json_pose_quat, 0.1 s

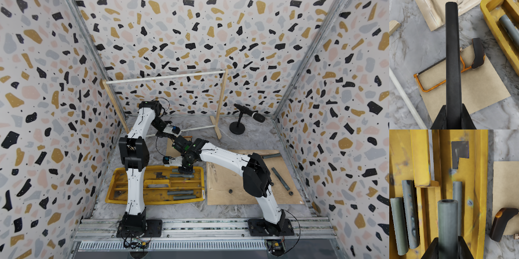R 248 118 108, 0 34 -94, 100 -2 -1, 19. L 428 171 157, -9 -55 -83, -88 44 -19, 14. Camera -125 66 894, 64 -2 -77, -1 -100 1
{"right": {"position": [0.248, 0.118, 0.108], "rotation": [0.125, -0.704, -0.689, -0.119], "gripper": 0.019}, "left": {"position": [0.428, 0.171, 0.157], "rotation": [0.186, 0.480, -0.827, 0.226], "gripper": 0.014}}

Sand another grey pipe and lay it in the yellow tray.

{"right": {"position": [0.239, 0.115, 0.065], "rotation": [0.110, -0.692, -0.707, -0.098], "gripper": 0.000}, "left": {"position": [0.426, 0.171, 0.157], "rotation": [0.187, 0.480, -0.827, 0.226], "gripper": 0.000}}
